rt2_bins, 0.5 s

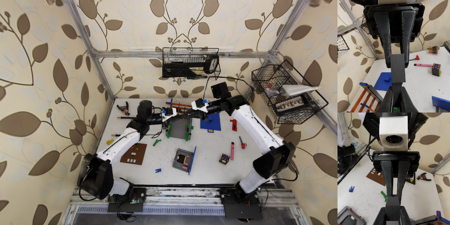R 301 -16 346, -7 93 -36, 94 18 29, 15. L 307 24 315, 19 -97 -13, -93 -13 -35, 9. Camera -127 70 889, 63 1 -78, 1 -100 -1

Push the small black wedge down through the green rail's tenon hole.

0 128 128 128 128 129 128 255 130 128 128 129 128 131 193
